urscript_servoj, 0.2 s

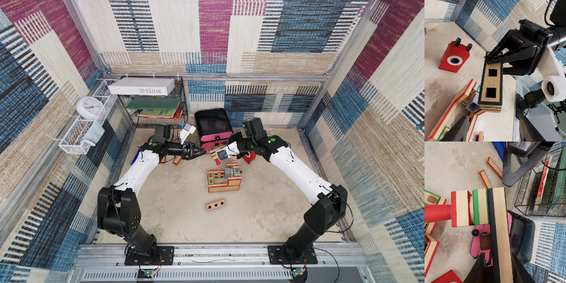R joints 30 97 95 -39 -21 -89, 387 -18 266, 42 66 -63, 60 32 73, 27. L joints -10 94 78 -28 70 1, 357 84 271, 8 -97 -23, -72 -22 65, 53. Camera -105 47 911, 63 -1 -78, -1 -100 1
servoj([0.5261, 1.6991, 1.6590, -0.6810, -0.3621, -1.5475]) # right
rq_move(178) # right
servoj([-0.1668, 1.6352, 1.3597, -0.4913, 1.2183, 0.0175]) # left
rq_move(105) # left

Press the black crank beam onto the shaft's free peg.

servoj([0.5272, 1.6950, 1.6583, -0.6733, -0.3634, -1.5425]) # right
rq_move(255) # right
servoj([-0.1948, 1.6847, 1.3716, -0.4624, 1.2349, 0.0407]) # left
rq_move(102) # left
